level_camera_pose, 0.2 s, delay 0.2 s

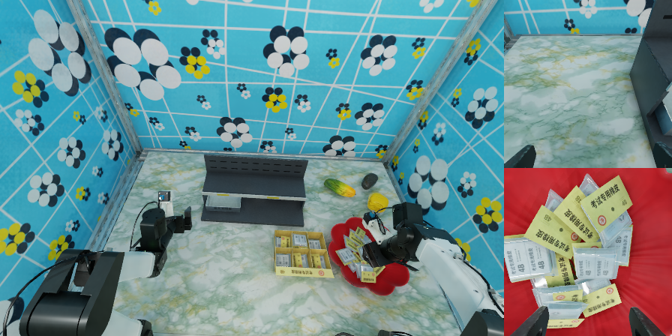R 404 716 299, 2 97 26, 96 -9 26, 64. L -244 715 448, 1 40 92, 100 -1 -1, 93. Camera 797, 2 74 67, 100 -3 0
R601679325502597526596491526064 L439679362501540592600499499093

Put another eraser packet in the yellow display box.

R602678327503596529596489526065
